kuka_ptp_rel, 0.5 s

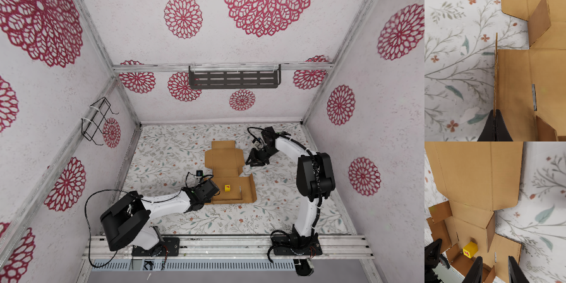R joints 10 114 86 -56 -33 13, 371 -144 84, 0 54 -84, -1 -84 -54, 29. L joints -53 85 38 -19 -27 -48, 239 112 43, 59 -1 -81, -1 -100 1, 2. Camera -126 41 891, 63 1 -78, -1 -100 -2

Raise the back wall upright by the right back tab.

R: PTP_REL {A1 5.43, A2 4.88, A3 7.95, A4 -5.39, A5 9.24, A6 4.09}
R: GRIP(30.0)
L: PTP_REL {A1 -0.18, A2 -0.10, A3 0.09, A4 -0.42, A5 -0.29, A6 -0.21}
L: GRIP(0.0)
